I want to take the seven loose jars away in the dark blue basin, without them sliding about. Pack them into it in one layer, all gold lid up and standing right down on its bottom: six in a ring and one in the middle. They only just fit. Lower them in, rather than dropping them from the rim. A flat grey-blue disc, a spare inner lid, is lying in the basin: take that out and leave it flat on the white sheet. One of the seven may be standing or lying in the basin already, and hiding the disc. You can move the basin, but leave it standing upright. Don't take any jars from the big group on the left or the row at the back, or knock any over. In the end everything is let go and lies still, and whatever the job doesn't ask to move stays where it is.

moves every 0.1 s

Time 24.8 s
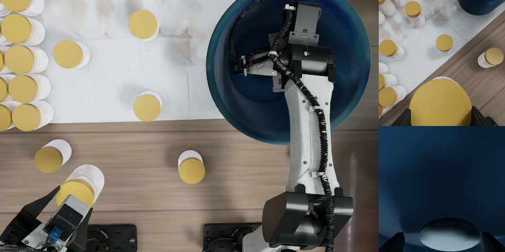C600 R562711248521598500488502599075 L460638196534581547578504437054

R503504506504500500500
R503504506504500500500
R502504506503500500500
R502503506503500500500
R502503506504500500500
R503503506504500500500
R502503506503500500500
R502503505
R502503505
R502503505
R502503505
R502503505
R502503505
R502503505
R502503505503500500468
R502503505503500500468
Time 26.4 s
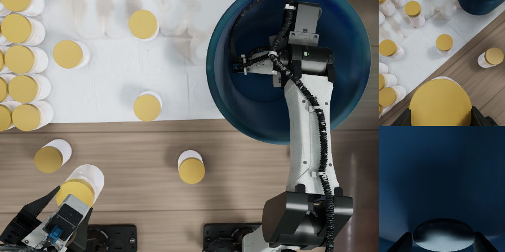C600 R562712249521598502488501599058 L460638196534581547578504437054

R502503503502500500484
R501503502501500501488
R501503501501500501488
R501503500501500501488
R501503500
R501503500
R502503500
R502502500
R502502500
R502503500
R502502500
R502503500
R501493500
R501485500501501501490
R499468500502503504490
R498452500503505507490
